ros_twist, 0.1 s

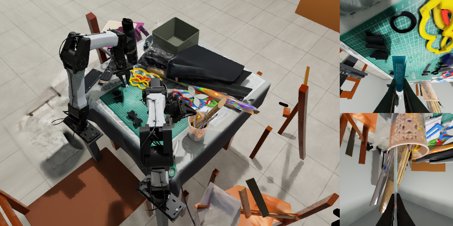R 299 -177 217, 67 -59 -46, 64 76 -5, 6. L 295 245 91, -18 -34 -92, 90 -44 -1, 17. Camera -228 -502 1060, 44 38 -81, 66 -75 0

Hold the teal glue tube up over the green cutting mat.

right_twist: {linear: {x: -0.004, y: 0.002, z: -0.133}, angular: {x: 0.00, y: 0.00, z: 0.00}}
right_gripper: {position: 0.003}
left_twist: {linear: {x: 0.000, y: 0.000, z: 0.000}, angular: {x: 0.00, y: 0.00, z: 0.00}}
left_gripper: {position: 0.014}
